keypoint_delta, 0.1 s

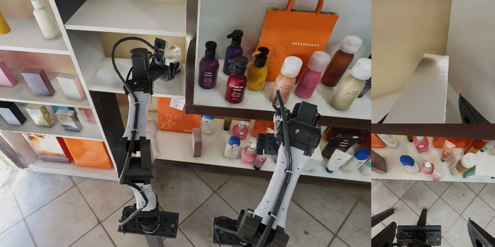R 295 643 448, 8 87 49, 99 -3 -10, 92. L -57 548 788, 52 17 84, 85 0 -52, 65. Camera 955, 1 76 65, 100 -1 0

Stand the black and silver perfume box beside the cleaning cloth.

R500500500500500500500500500 L500507510493503504507506495
